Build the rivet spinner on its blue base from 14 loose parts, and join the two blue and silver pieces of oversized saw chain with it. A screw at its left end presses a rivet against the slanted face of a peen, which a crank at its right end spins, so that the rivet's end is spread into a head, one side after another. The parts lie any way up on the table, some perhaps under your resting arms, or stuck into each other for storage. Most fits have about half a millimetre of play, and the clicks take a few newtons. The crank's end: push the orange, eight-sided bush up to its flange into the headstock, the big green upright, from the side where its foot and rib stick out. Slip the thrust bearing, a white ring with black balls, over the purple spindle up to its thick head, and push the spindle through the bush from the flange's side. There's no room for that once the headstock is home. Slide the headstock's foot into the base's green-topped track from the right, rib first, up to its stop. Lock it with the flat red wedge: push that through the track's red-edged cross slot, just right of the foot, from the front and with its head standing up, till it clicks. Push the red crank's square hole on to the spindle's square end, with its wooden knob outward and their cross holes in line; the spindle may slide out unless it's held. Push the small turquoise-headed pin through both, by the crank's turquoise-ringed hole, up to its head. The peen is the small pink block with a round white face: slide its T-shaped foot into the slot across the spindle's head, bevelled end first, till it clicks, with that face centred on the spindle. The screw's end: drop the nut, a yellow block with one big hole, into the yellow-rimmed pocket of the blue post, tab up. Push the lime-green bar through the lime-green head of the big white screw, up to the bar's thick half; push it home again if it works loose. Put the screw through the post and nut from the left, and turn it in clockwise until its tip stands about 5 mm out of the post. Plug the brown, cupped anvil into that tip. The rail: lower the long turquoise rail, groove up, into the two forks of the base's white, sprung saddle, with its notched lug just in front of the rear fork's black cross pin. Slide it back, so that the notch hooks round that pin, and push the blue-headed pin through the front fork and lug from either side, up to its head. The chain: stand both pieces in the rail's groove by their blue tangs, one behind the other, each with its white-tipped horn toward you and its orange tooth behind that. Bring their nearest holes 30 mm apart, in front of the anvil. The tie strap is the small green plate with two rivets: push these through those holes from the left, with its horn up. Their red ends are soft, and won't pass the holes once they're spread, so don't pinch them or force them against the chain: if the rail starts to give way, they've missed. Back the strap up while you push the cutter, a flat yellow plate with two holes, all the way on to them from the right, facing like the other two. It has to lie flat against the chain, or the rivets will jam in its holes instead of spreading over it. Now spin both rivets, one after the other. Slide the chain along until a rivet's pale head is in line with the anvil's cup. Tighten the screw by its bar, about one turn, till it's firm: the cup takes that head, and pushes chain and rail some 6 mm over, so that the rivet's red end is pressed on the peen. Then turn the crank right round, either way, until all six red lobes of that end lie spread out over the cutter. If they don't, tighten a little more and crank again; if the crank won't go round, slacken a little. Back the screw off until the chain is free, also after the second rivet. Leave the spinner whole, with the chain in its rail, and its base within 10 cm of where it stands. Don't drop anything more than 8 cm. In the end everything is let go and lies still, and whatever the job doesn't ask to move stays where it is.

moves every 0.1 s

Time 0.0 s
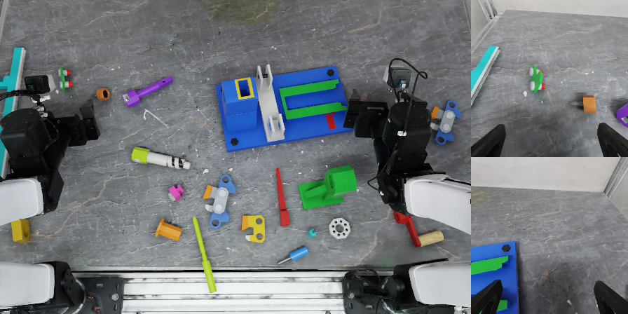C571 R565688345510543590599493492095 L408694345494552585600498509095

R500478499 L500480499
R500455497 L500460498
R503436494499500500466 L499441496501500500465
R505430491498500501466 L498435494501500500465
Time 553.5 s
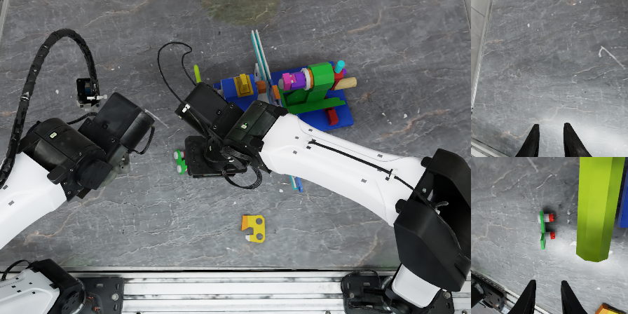C571 R475686307460591506591539515027 L431672313466584542594528519026

R487503511513496501500
R487503511512497501500
R489501511511497501500
R491498510510498502500
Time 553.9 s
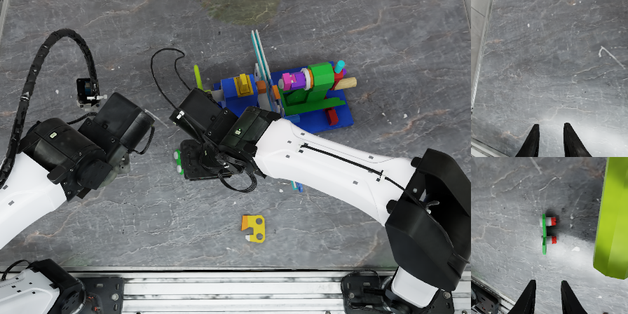C571 R474688307461592509591537519027 L431672313466584542594528519026

R492497510509499502500
R493496509508499502500
R493496509507499502500
R493496509507499502500
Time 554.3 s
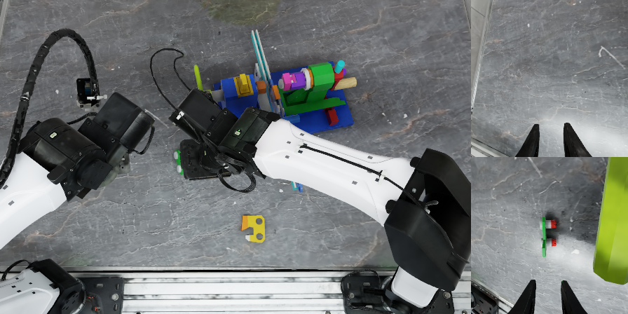C571 R473688308461591511591536520027 L431672313466584542594528519026

R493496507506499502500
R495497505505499502500
R497498503
hold
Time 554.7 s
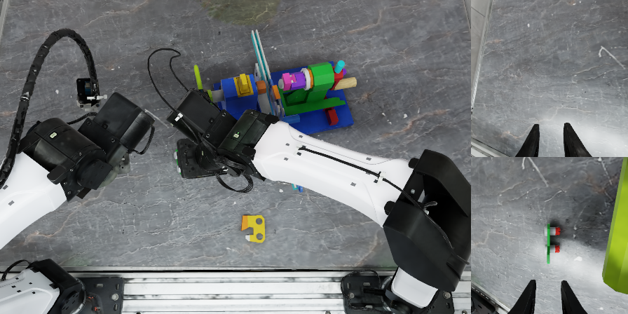C571 R472688310460590515590537523027 L431672313466584542594528519026

hold
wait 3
R497506501
R494512502
R493517503
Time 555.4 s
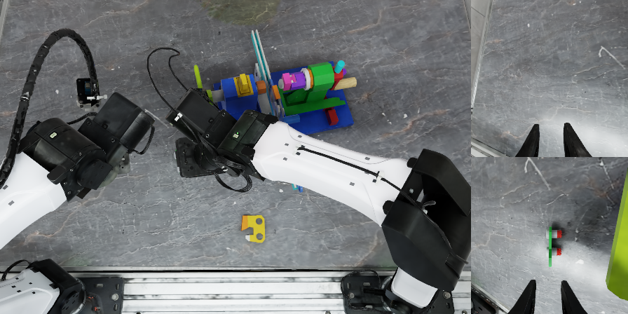C571 R471688311459590516590537523027 L431672313466584542594528519026

R494518502
R495517501
R494513501
R494512501
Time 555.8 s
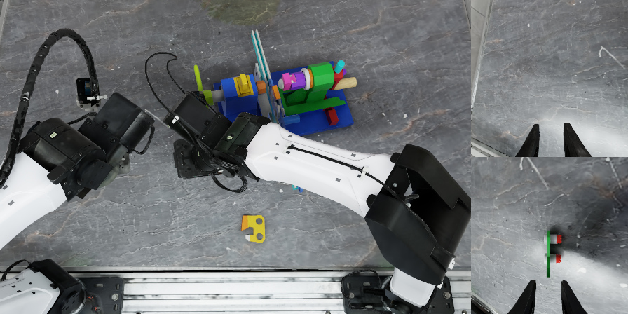C571 R470692311459590516590537523027 L431672313466584542594528519026

R494512501
R495512501
R496511501
R496510501
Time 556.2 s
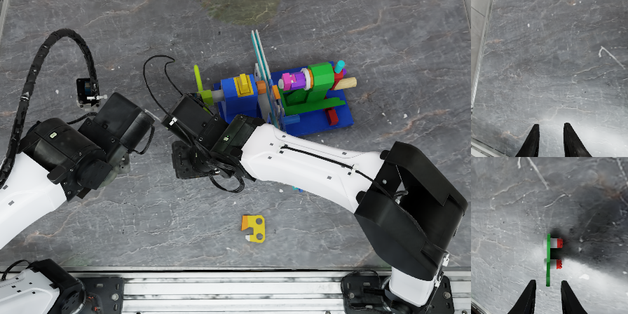C571 R469695312459590516590537523027 L431672313466584542594528519026

R497508500500501500485
R498506500500501500485
R498505499500501500491
R499505499
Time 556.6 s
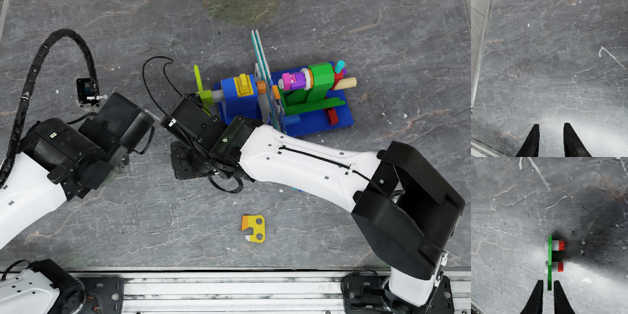C571 R468695312458589517590537524012 L431672313466584542594528519026

R500505499
R500505499
R500504499499501499495
R500504500499501499495
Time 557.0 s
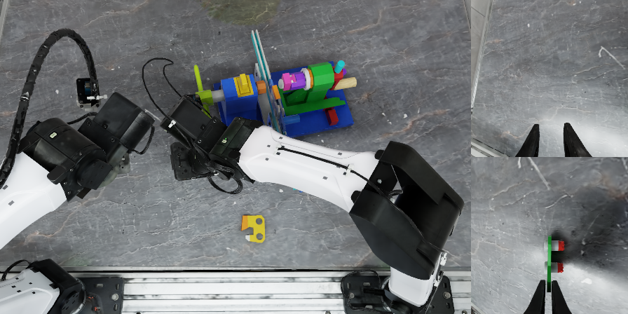C571 R468696312459590517590537524006 L431672313466584542594528519026

R500502500
hold
hold
hold
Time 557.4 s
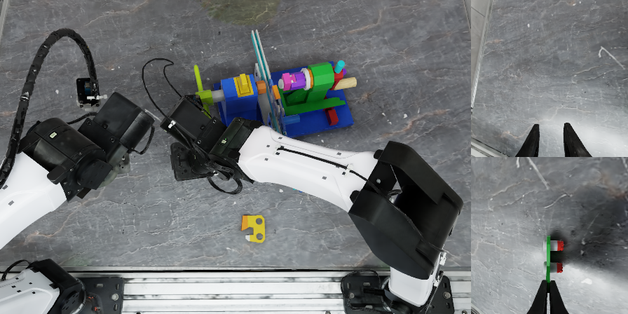C571 R468696312459590517590537523004 L431672313466584542594528519026

R500501500499500500496
hold
hold
hold
hold
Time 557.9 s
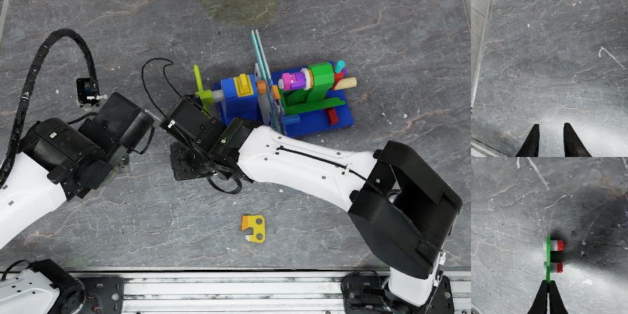C571 R468696312459590517590537523004 L431672313466584542594528519026

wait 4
R501483499
R501483499
R501484500
R499486501
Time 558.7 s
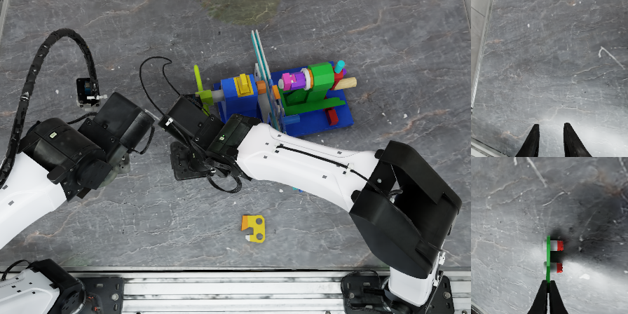C571 R469696311461591515591535522004 L431672313466584542594528519026

R498487502
R497486503502500503498
R496485504503500503498
R496485504503500503498
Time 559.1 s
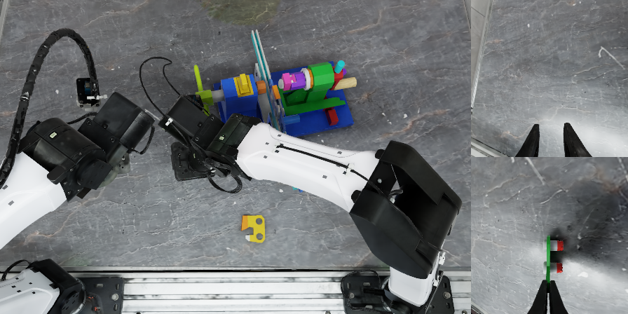C571 R469695311462591514591535522003 L431672313466584542594528519026

R496487503502500503498
R497489502502500503498
R498490501
R499491501
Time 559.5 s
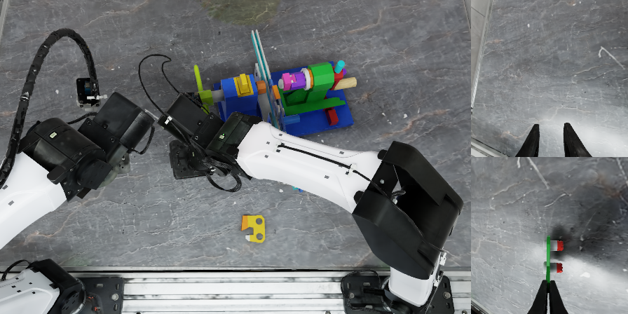C571 R468694312461591515591536522003 L431672313466584542594528519026

R499493501
R500498500
R500501500
R500503500
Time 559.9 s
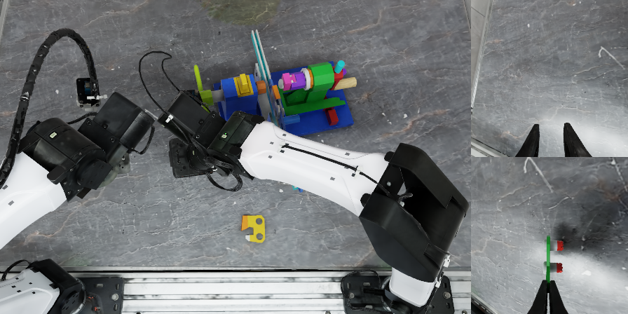C571 R468692312459590516590537523003 L431672313466584542594528519026

R500503500
R500503500
R501503500
R501503499
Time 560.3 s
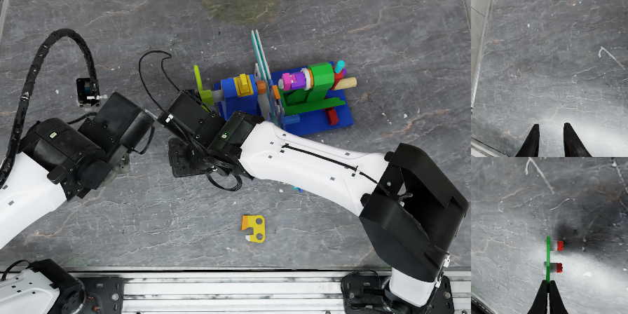C571 R468691312459590517590537523004 L431672313466584542594528519026

R501503499
R501503499
R502503499
R502503499
R501503499
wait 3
R514495501500500496498
R528488503501500492498
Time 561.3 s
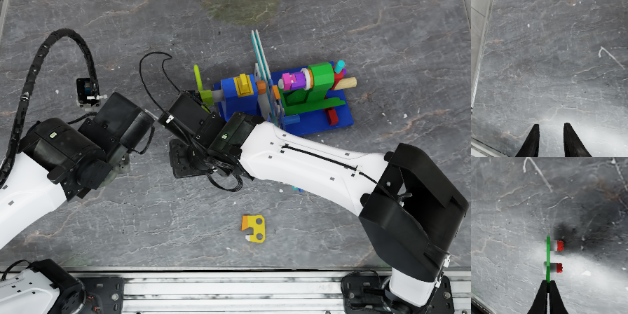C571 R469692311460590516590536523004 L431672313466584542594528519026

R539481503502501488498
R547475504503501487498
R550473505504501485498
R551475505504500484498
